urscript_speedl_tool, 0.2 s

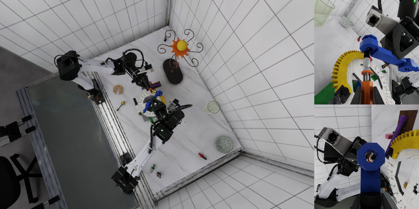R -20 735 152, -44 34 83, 12 94 -32, 25. L -58 769 242, 66 14 -74, -49 -68 -55, 16. Camera 976, 0 98 17, 100 0 0

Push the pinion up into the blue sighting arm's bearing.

speedl(in_tool([-0.013, 0.002, 0.006, 0.03, -0.04, 0.03]), a=5) # right
rq_move(255) # right
speedl(in_tool([0.007, 0.006, 0.007, 0.01, 0.00, 0.03]), a=5) # left
rq_move(255) # left
